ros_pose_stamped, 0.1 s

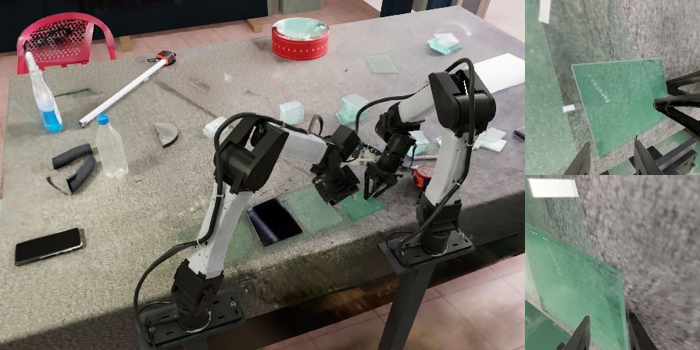R 211 -252 21, -11 44 -89, 26 -85 -45, 31. L 191 -160 47, 8 -47 -88, 0 -88 47, 34. Camera -571 351 891, 72 -26 -65, -34 -94 0
right_pose: {position: {x: 0.2111, y: -0.2519, z: 0.0205}, orientation: {x: -0.962, y: -0.141, z: 0.022, w: 0.232}}
right_gripper: {position: 0.0306}
left_pose: {position: {x: 0.1909, y: -0.1603, z: 0.0469}, orientation: {x: 0.970, y: 0.011, z: 0.040, w: 0.241}}
left_gripper: {position: 0.0342}

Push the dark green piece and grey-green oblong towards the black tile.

right_pose: {position: {x: 0.2120, y: -0.2521, z: 0.0236}, orientation: {x: -0.961, y: -0.144, z: 0.018, w: 0.236}}
right_gripper: {position: 0.0298}
left_pose: {position: {x: 0.1993, y: -0.1548, z: 0.0710}, orientation: {x: 0.966, y: 0.023, z: 0.044, w: 0.254}}
left_gripper: {position: 0.0331}
